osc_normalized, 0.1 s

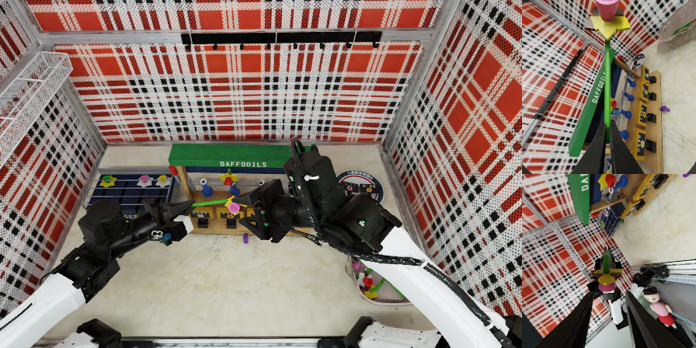R 200 -30 368, 33 80 -49, -55 -26 -80, 44. L 265 98 289, 62 -77 -16, -52 -25 -82, 7. Camera -130 -72 877, 64 1 -77, 0 -100 -1

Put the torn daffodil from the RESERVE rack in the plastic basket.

[0.001, 0.012, -0.009, 0.000, 0.000, 0.000, 0.06, 0.000, 0.000, 0.000, 0.000, 0.000, 0.000, 1.00]
